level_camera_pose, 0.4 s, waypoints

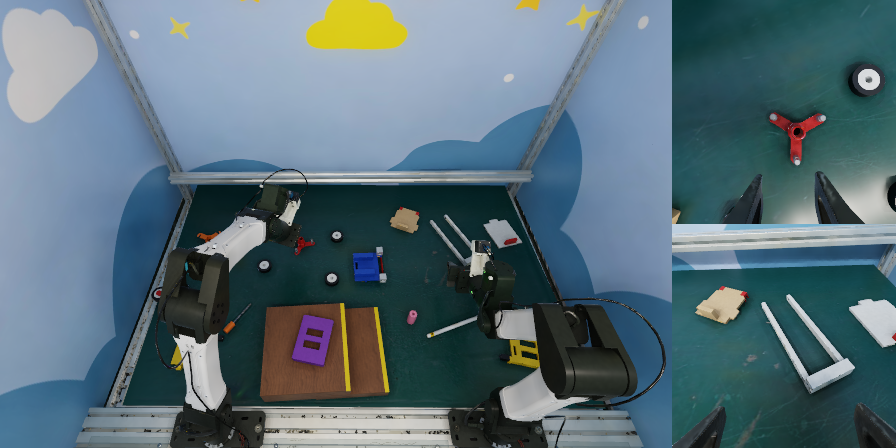R 349 814 510, 0 45 90, 100 1 -1, 92. L -142 800 606, 17 85 50, 94 1 -34, 35. Camera 892, -1 78 63, 100 1 0
R587704377500545590600501499092 L464700401517585550594501466035

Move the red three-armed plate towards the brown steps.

L468705404519587546592500461033
